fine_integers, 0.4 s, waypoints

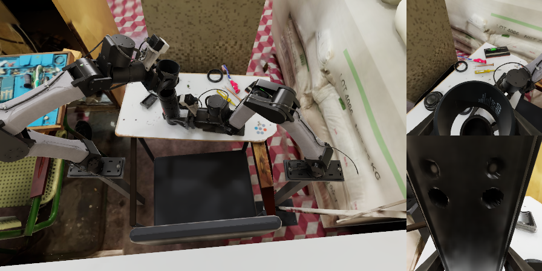R 213 119 55, 14 99 -8, 99 -14 -1, 64. L 229 116 284, 50 -68 -53, -81 -59 0, 73. Camera -289 -25 908, 43 3 -90, 2 -100 -2
21262,11870,5474,-13743,-11899,-12609,6399,22943,11582,28435,21598,-10929,11891,7309

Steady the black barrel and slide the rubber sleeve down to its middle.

21270,11883,5474,-13747,-11900,-12606,2263,22706,11948,26395,21921,-10768,11922,3284
